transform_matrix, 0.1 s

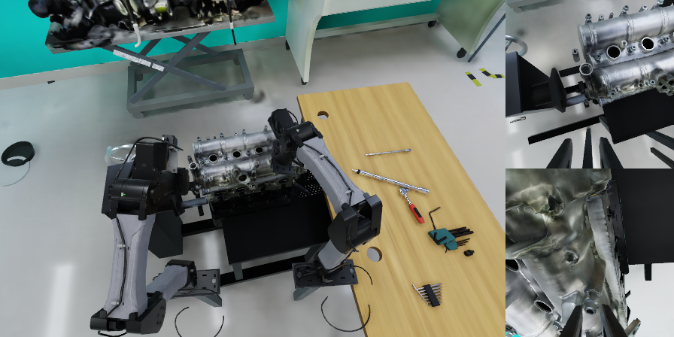R 316 -92 216, 26 16 -95, -96 13 -24, 18. L 231 200 328, 59 -8 -80, -13 -99 0, 26. Camera -148 4 981, 51 -2 -86, -7 -100 -2
right matrix: -0.084 -0.963 0.256 0.316 -0.980 0.127 0.156 -0.092 -0.183 -0.238 -0.954 0.216; gripper: 0.018
left matrix: 0.796 -0.129 0.592 0.231 -0.102 -0.992 -0.080 0.200 0.597 0.004 -0.802 0.328; gripper: 0.026

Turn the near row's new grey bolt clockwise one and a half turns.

right matrix: -0.068 -0.962 0.264 0.312 -0.984 0.109 0.142 -0.096 -0.165 -0.250 -0.954 0.227; gripper: 0.025
left matrix: 0.795 -0.129 0.593 0.231 -0.101 -0.992 -0.081 0.199 0.599 0.004 -0.801 0.328; gripper: 0.027
